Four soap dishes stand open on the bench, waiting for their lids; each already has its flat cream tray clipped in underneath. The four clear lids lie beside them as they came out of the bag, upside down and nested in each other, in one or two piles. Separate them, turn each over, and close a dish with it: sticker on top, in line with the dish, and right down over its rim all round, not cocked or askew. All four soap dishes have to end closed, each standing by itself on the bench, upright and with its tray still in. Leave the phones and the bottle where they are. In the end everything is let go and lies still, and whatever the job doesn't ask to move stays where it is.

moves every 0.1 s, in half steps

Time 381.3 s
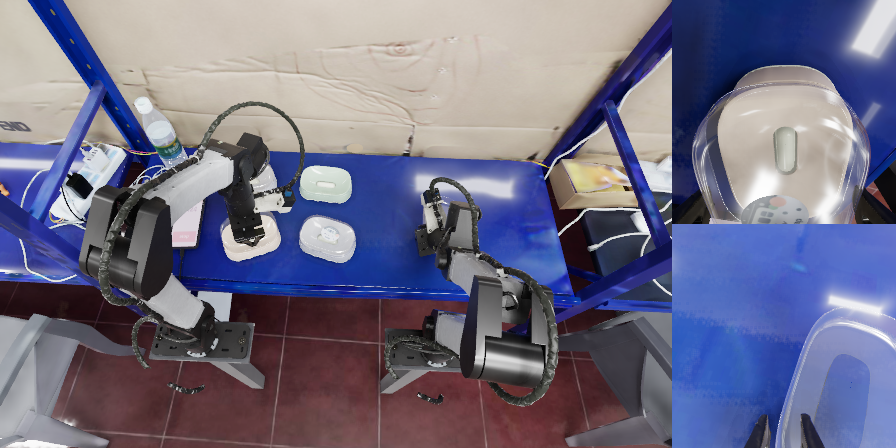C562 R559707360489571569597493522021 L454697353498600498532499405088

L496520494
L496524494
L498524494
L498522496
L498518496
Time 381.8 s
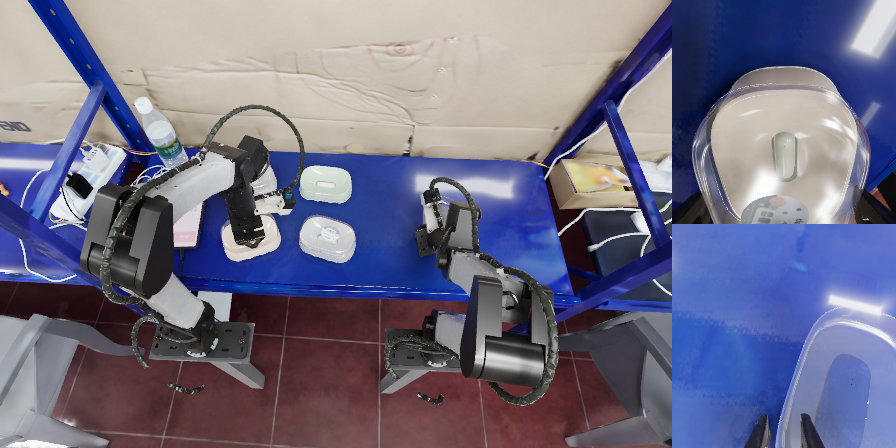C562 R559707360489571569597493522021 L454699353498600498532499405088

L498514496
L496512494
L496512494
L498512494
L498508496
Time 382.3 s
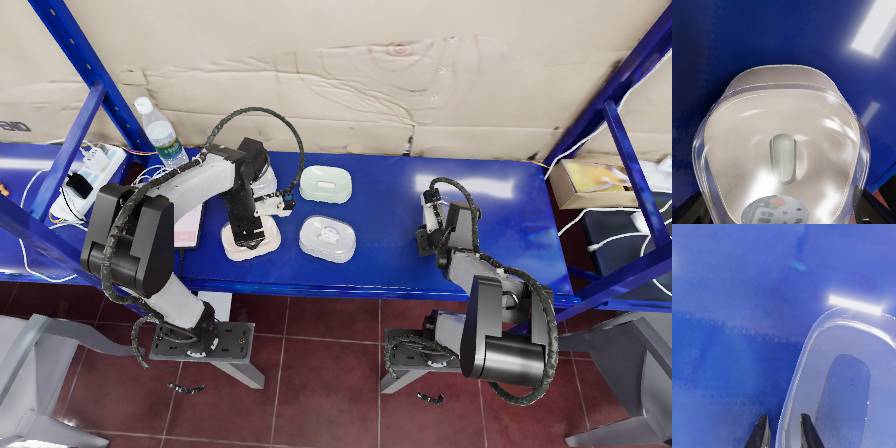C562 R559707360489571569597493522021 L454700352498600498532499405088

L500504498
L500504498
L498504496
L498502496
L498502496
L498502496
L500502496
hold
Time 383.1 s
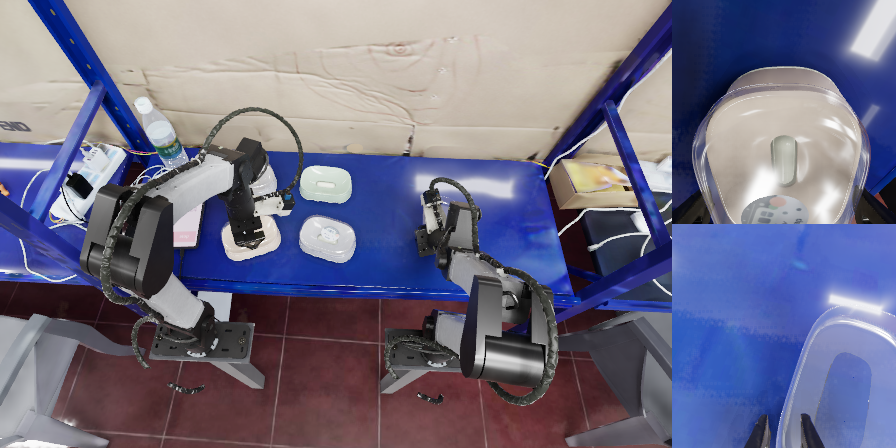C562 R559707359489572569597494523021 L454700352499600498533499406088

hold
hold
R500500502500498500490 L500500498498500500514
R500500502500498500490 L500500500500500500506
R500500502500498500481 L500496500500500498505
R498498502500498500487 L502488506504498498500
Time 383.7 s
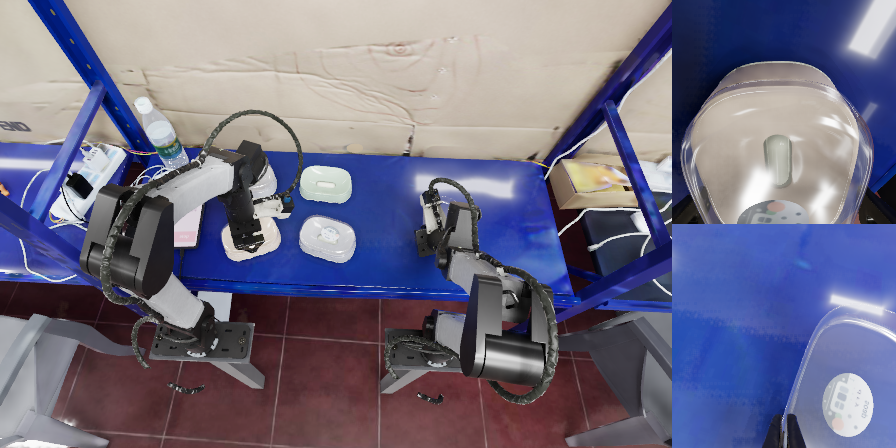C562 R559707359488572569597494524005 L453702351499600497533497405092

R500498502500500500495 L505478512508498496500
L507470512512500495500
R500488504504500500500 L507460514516500493500
R500476506508500500496 L507452514520500493500
R502460508516500499496 L507446514522500493500
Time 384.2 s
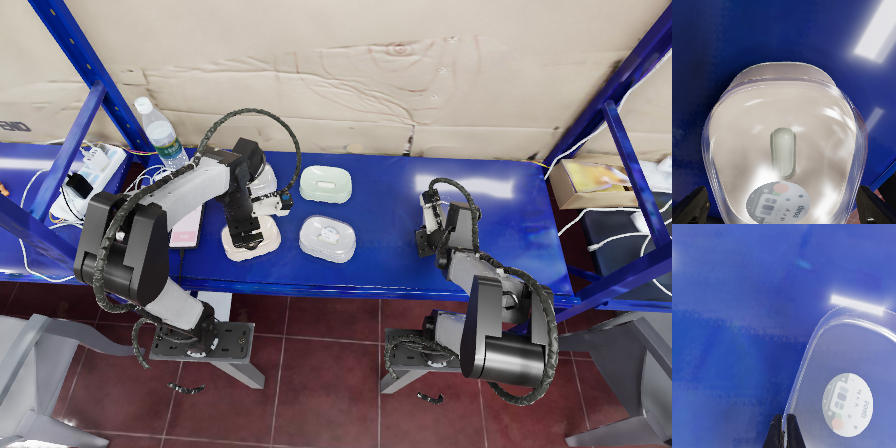C562 R559707359488571569597494524005 L453698352501600502533502405092

R503442512522500497496 L507444512522498493500
R499432512512502503496 L507446510519500487500
R494432508499504512496 L506446508517502483500
R484430507485506523496 L510444505519506479500
R476434499476508529496 L514442503519510475500
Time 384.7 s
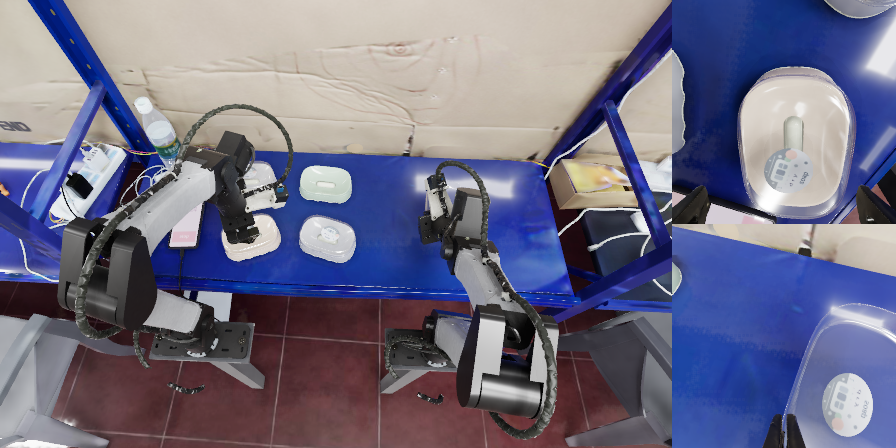C562 R558693363485567572597497523005 L453691353508599512533509406092

R465442490468508538496 L520440503522512469500
R459448484460510542496 L522438503522514467500
R449452483457508545496 L526438502524514465500
R443456481455508547496 L530436504526516462500
R441456479455510547496 L532434504526516462500
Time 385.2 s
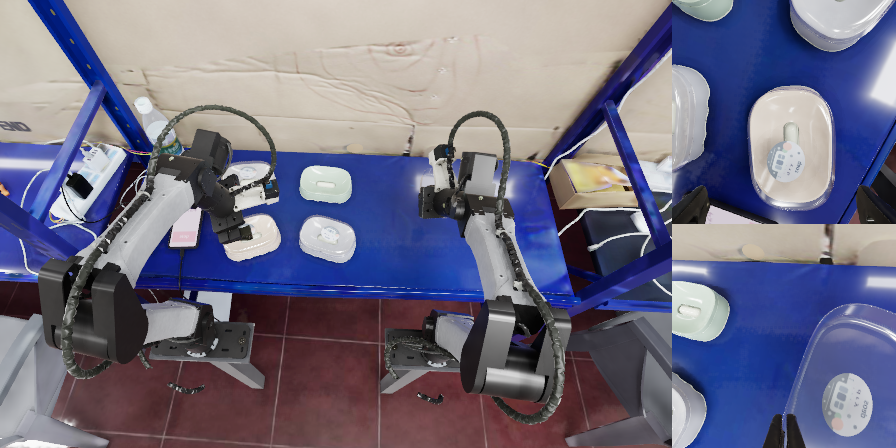C562 R551679365471575560596523518005 L455683351526594521530513405092

R439454478455510547496 L535432508528516460500
R439452480455510547496 L539430510530518460500
R437450482455510547496 L541430510532518460500
R437450484455510545496 L541430510532518460500
R435450482455510545496 L543426509534518460500
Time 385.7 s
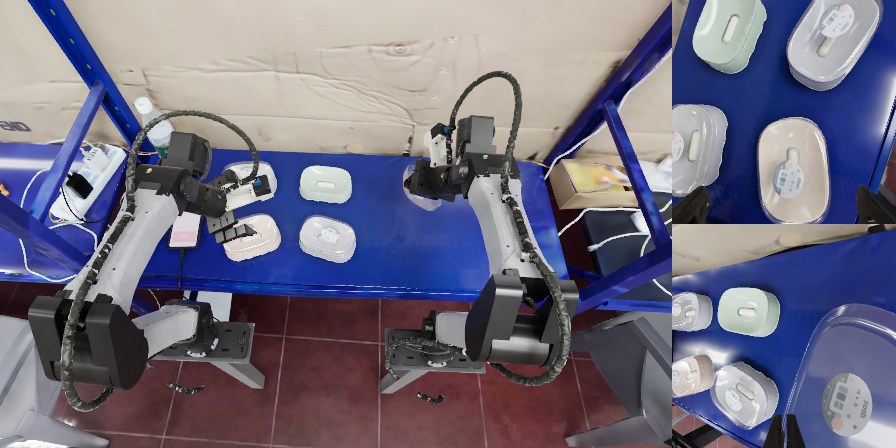C562 R541668366454577544587549505005 L459675351547583530527519406092

R435448482457510545496 L541426510534518460500
R433448482457510547496 L543424509534518460500
R433446484457510547496 L543422509534516460500
R431446486455510547496 L545422509534518458500
R431444486455510545496 L545422509534516458500
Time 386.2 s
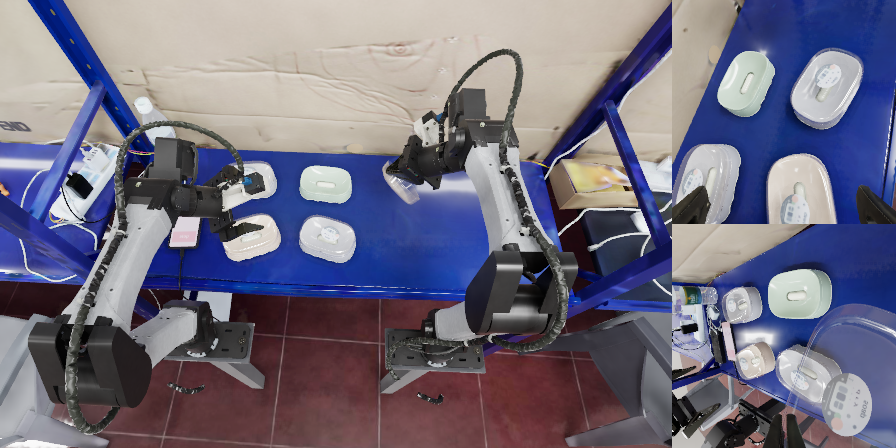C562 R529657366436571530571569488005 L464668351565567536525526407092

R431442486455508545496 L545420511536516458500
R431440486457508545496 L545420511536516460500
R431440486455508547496 L545418511536516458500
R429442488455508547496 L547418511534516458500
R429440490455508547496 L549418511534516458500
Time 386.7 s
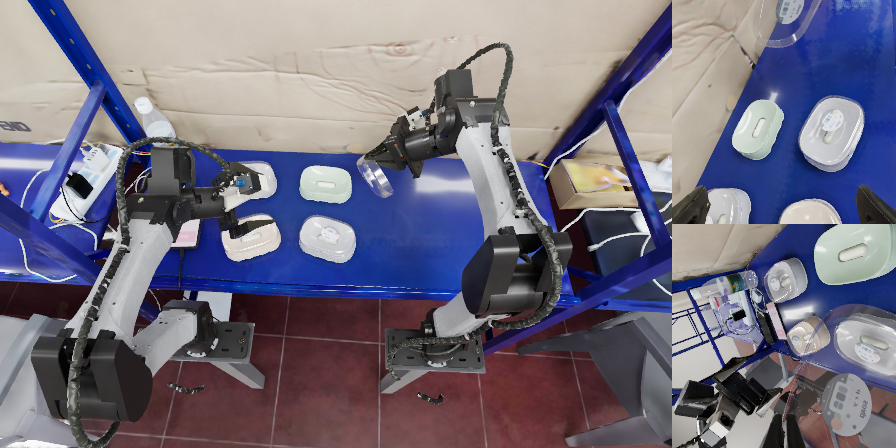C562 R517647366420558518551580467005 L470662352580546539525533409092

R429440492457508547496 L551418513536516458500
R434440494461508544496 L551420513536514460500
R450450499470508534496 L541426512532512468500
R456456501474506530496 L535428512530510472500
R462462500477506525496 L531430512529510474500
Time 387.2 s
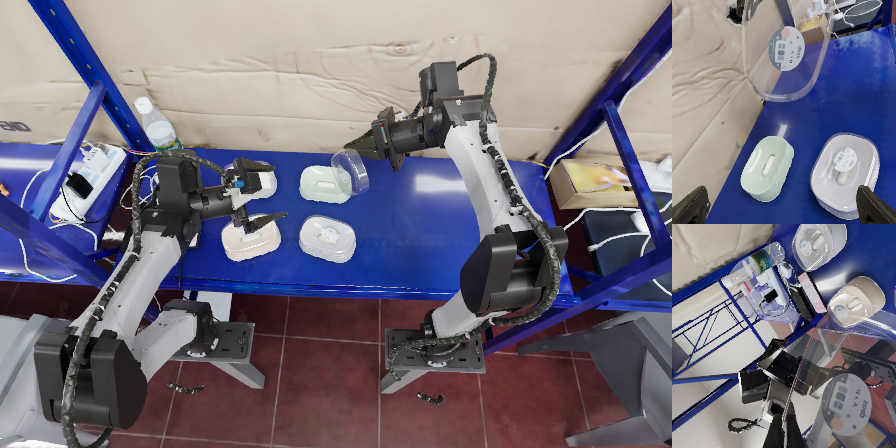C562 R507639366410543512532580449005 L477658354588527539527539412092

R464464498481504525496 L531440508527510476500
R468470496483502521496 L528444506523510479500
R480478493489502517496 L522448505521508483500
R481476491493502514496 L518448505519506485500
R483478487493500512496 L518452505519506487500
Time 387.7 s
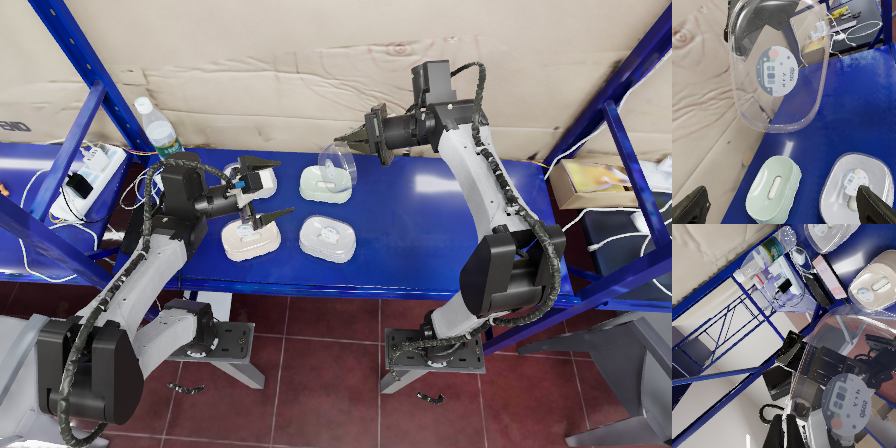C562 R503636367407535511522577440005 L480656355591517538528542414092

R479476485495500512496 L518458503517506487500
R479474485495500514496 L518460503517508487500
R479476485495500514496 L518462503517506487500
R485478487497500512496 L516458503517506489500
R489478491500500508496 L512458499515506491500
